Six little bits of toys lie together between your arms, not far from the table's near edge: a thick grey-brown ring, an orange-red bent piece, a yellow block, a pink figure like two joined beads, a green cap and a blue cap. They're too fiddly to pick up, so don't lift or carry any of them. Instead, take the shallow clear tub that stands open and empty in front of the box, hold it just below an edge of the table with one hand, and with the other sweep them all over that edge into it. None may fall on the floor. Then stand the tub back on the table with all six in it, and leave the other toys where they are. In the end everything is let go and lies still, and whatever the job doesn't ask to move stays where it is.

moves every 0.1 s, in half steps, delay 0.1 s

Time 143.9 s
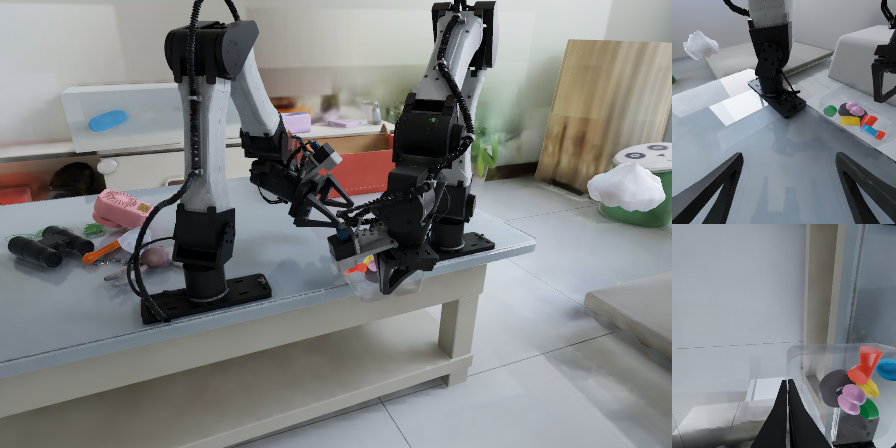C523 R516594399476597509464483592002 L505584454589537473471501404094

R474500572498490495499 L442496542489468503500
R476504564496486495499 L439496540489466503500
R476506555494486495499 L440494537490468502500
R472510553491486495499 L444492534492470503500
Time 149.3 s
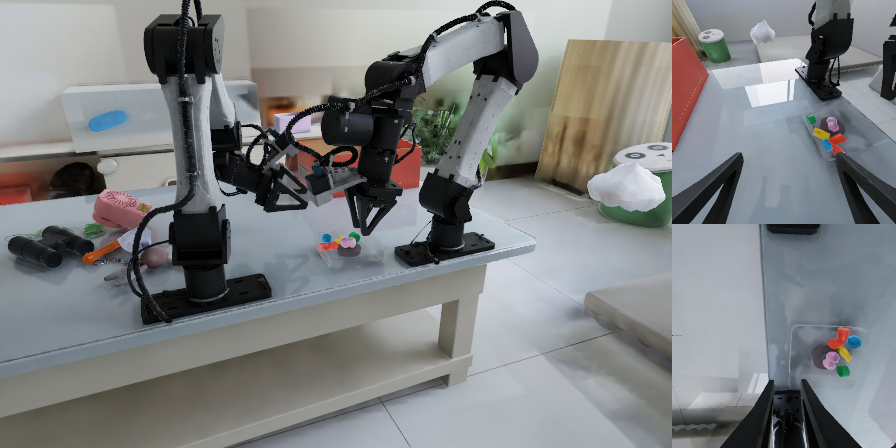C523 R509581426482598501460492591028 L485582469592538504505497400094

done
